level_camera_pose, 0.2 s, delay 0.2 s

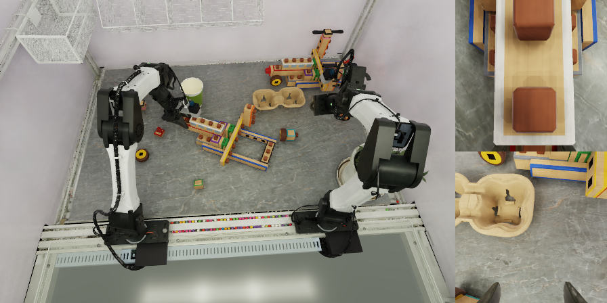R 319 728 575, -16 79 59, 98 7 18, 55. L -170 792 547, 47 86 -20, -37 -1 -93, 31. Camera 844, -2 88 47, 100 2 0
R580682394484579559598507518055 L458698387547586480463499407031

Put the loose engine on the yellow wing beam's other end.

R596680393501585552600504493055 L457698387547586480463499407000
